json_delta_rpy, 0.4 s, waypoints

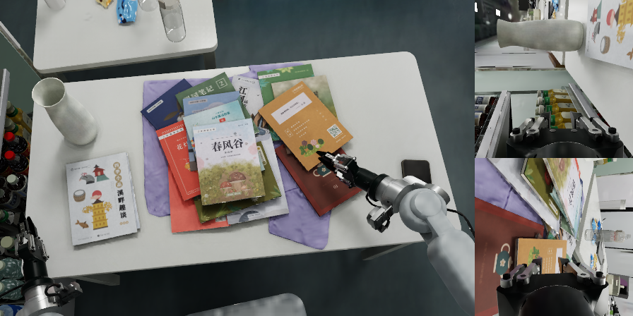R 516 -298 90, 72 49 -48, 40 27 88, 26. L 500 464 108, 96 20 -18, -17 -4 -98, 30. Camera 185 -4 1133, 33 -7 -94, -20 -98 0

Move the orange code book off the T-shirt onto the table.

{"right": {"position": {"x": 21.2, "y": -128.5, "z": -43.4}, "rotation": {"roll": 3.9, "pitch": -5.5, "yaw": -2.7}, "grip": 0.29}, "left": {"position": {"x": 0.0, "y": 0.2, "z": 0.0}, "rotation": {"roll": 0.0, "pitch": -0.1, "yaw": 0.0}}}
